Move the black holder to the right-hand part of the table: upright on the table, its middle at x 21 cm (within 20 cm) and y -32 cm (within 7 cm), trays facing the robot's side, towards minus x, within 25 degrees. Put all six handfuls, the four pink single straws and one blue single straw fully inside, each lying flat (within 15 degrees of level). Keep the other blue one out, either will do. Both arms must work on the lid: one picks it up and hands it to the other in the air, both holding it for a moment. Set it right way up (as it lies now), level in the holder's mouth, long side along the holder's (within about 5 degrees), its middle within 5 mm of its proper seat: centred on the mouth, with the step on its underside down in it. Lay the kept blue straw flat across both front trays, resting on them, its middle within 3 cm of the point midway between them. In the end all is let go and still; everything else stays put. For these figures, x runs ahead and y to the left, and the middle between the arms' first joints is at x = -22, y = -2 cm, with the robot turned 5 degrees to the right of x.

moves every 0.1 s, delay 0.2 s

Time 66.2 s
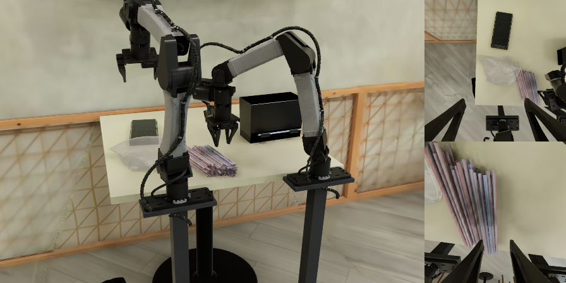C522 R507631573499600504588499547044 L442571569486589544595500531093

R495507501
R496507501
R496507501
R496507501
R497506501
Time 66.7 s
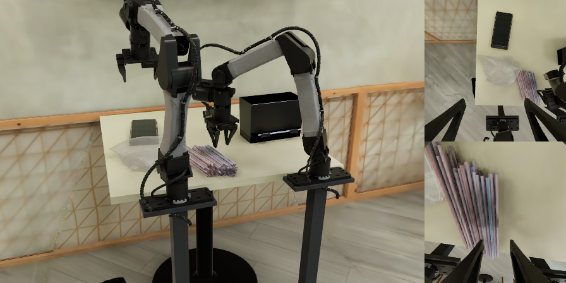C522 R506631573497600504588500547044 L442571569486589544595500531093

R498504500
R499502500
hold
hold
hold
